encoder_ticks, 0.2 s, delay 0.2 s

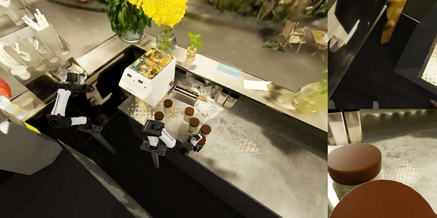R joints -91 83 25 40 -49 -13, 121 -659 157, 75 -64 -19, -65 -76 -1, 82. L joints 13 58 75 -71 5 1, 238 349 282, 59 5 -80, 15 -99 5, 94. Camera -357 -505 1226, 52 16 -84, 29 -96 0
1009,2990,2336,2504,1486,1900,82,2191,2705,2899,1243,2104,2060,94

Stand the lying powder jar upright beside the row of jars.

1018,3016,2334,2497,1479,1906,95,2191,2705,2899,1243,2104,2060,95
